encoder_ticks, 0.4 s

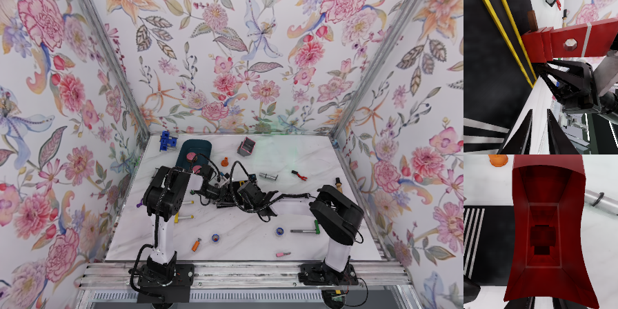R joints 50 108 56 -10 25 37, 312 -34 27, 60 7 -79, 12 -99 1, 20. L joints -18 118 59 -19 66 -8, 282 50 44, -20 -89 -40, -18 -37 91, 23. Camera -124 71 882, 63 -1 -77, 0 -100 1
2622,3272,2685,1940,2333,2464,20,1840,3386,2715,1833,2803,1960,23

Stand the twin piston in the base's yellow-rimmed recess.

2658,3181,2669,1859,2345,2490,19,1840,3386,2715,1833,2803,1960,23
